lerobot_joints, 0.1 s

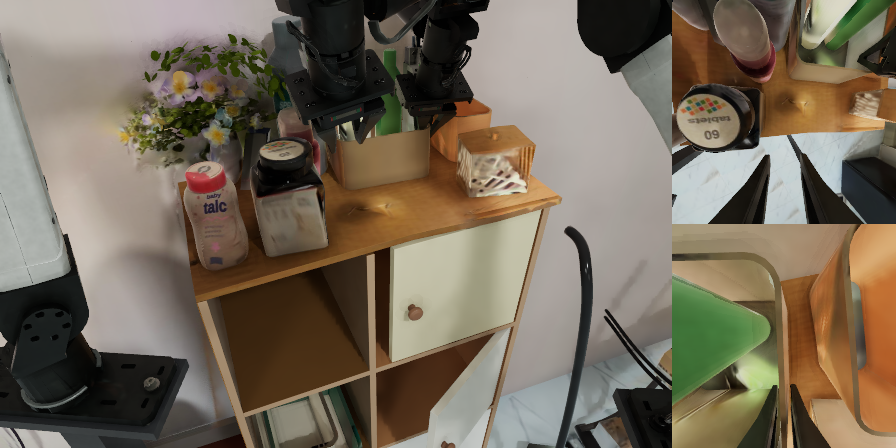R joints 30 138 121 -56 2 13, 468 -42 64, 26 12 -96, 29 -96 -4, 13. L joints -51 98 81 -60 -17 -75, 267 60 153, 37 2 -93, 41 -90 15, 31. Camera -239 -7 410, 79 13 -60, 12 -99 -6
{"right_j1.pos": 30.0, "right_j2.pos": 138.1, "right_j3.pos": 121.5, "right_j4.pos": -56.3, "right_j5.pos": 1.8, "right_j6.pos": 13.4, "right_grip.pos": 14, "left_j1.pos": -51.3, "left_j2.pos": 97.9, "left_j3.pos": 81.1, "left_j4.pos": -60.0, "left_j5.pos": -17.5, "left_j6.pos": -74.9, "left_grip.pos": 33}

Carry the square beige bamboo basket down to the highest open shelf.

{"right_j1.pos": 29.8, "right_j2.pos": 139.4, "right_j3.pos": 125.8, "right_j4.pos": -59.2, "right_j5.pos": 1.3, "right_j6.pos": 12.8, "right_grip.pos": 15, "left_j1.pos": -51.3, "left_j2.pos": 97.9, "left_j3.pos": 81.1, "left_j4.pos": -60.0, "left_j5.pos": -17.5, "left_j6.pos": -74.9, "left_grip.pos": 31}
